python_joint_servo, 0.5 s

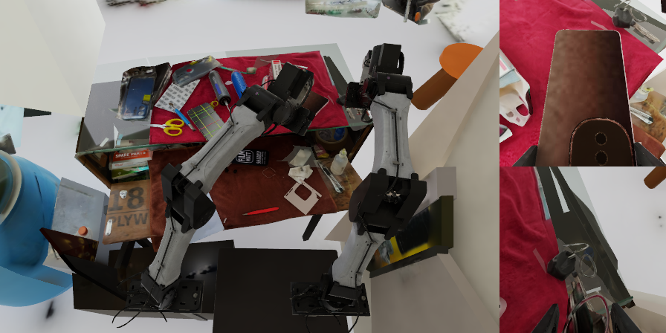R joints -10 110 117 -57 0 -1, 498 -316 278, 63 -11 -77, -16 -99 1, 47. L joints -40 126 138 -60 -3 -4, 437 -129 269, 54 -39 -74, -58 -81 0, 77. Camera -105 -11 879, 52 1 -85, 2 -100 0
right.servo_j([-0.171, 1.925, 2.046, -0.992, 0.000, -0.016])
right.gripper.move(0.047)
left.servo_j([-0.698, 2.203, 2.405, -1.045, -0.052, -0.071])
left.gripper.move(0.077)

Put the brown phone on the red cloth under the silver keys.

right.gripper.move(0.002)
left.servo_j([-0.686, 2.189, 2.169, -0.800, -0.048, -0.065])
left.gripper.move(0.060)
